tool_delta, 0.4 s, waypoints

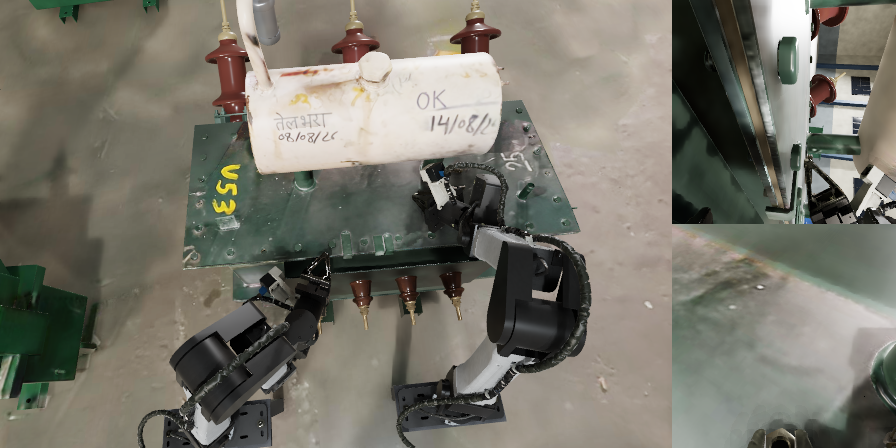R 182 802 400, -54 54 65, 79 6 61, 15. L -37 795 230, 30 21 93, 7 -98 20, 72. Camera 803, -1 92 38, 100 1 0

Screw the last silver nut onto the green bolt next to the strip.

R515478474512501497495 L500500500500500500499
